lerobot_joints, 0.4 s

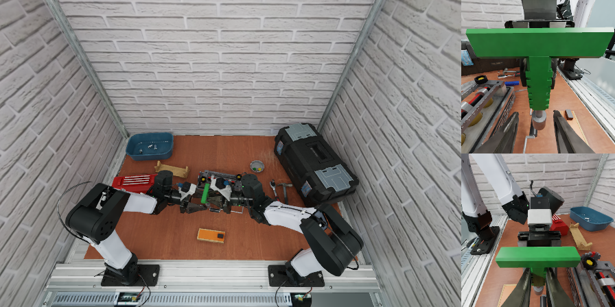R joints 38 84 34 34 -42 -11, 236 23 185, 15 97 -21, 99 -15 -3, 19. L joints -21 100 33 36 75 29, 242 39 129, -13 -98 -13, -99 13 -1, 42. Camera -123 -59 886, 64 0 -77, 0 -100 1
{"right_j1.pos": 38.0, "right_j2.pos": 84.2, "right_j3.pos": 33.7, "right_j4.pos": 34.1, "right_j5.pos": -42.2, "right_j6.pos": -10.6, "right_grip.pos": 22, "left_j1.pos": -20.7, "left_j2.pos": 99.8, "left_j3.pos": 32.9, "left_j4.pos": 36.3, "left_j5.pos": 75.1, "left_j6.pos": 28.7, "left_grip.pos": 48}

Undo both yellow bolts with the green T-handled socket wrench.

{"right_j1.pos": 38.1, "right_j2.pos": 83.9, "right_j3.pos": 33.6, "right_j4.pos": 35.7, "right_j5.pos": -42.2, "right_j6.pos": -10.8, "right_grip.pos": 0, "left_j1.pos": -19.2, "left_j2.pos": 99.2, "left_j3.pos": 32.9, "left_j4.pos": 32.8, "left_j5.pos": 76.1, "left_j6.pos": 31.3, "left_grip.pos": 48}
